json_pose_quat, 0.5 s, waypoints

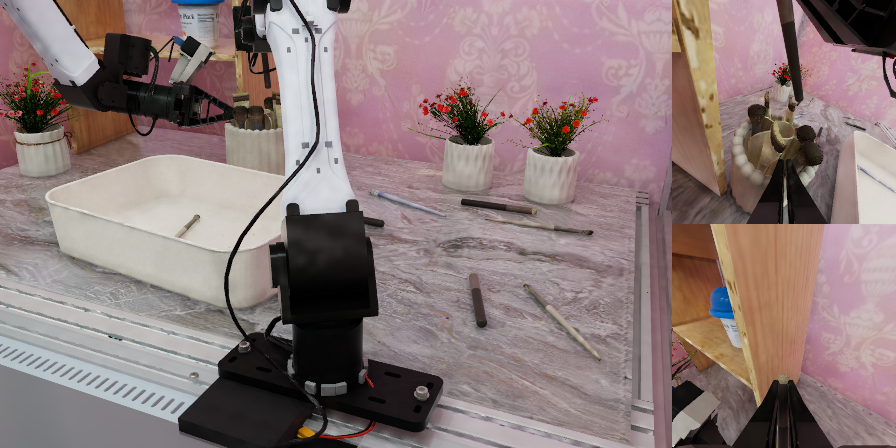R 530 59 269, 81 58 -8, 59 -81 2, 10. L 468 96 132, 42 -89 -16, -84 -45 30, 4. Camera -438 -509 378, 84 38 -39, 41 -91 0
{"right": {"position": [0.530, 0.059, 0.269], "rotation": [0.202, -0.695, -0.234, -0.649], "gripper": 0.010}, "left": {"position": [0.468, 0.096, 0.132], "rotation": [0.428, 0.698, -0.305, 0.487], "gripper": 0.004}}

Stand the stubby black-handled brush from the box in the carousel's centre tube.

{"right": {"position": [0.521, 0.062, 0.205], "rotation": [0.222, -0.662, -0.211, -0.684], "gripper": 0.008}, "left": {"position": [0.466, 0.096, 0.118], "rotation": [0.433, 0.711, -0.296, 0.467], "gripper": 0.005}}
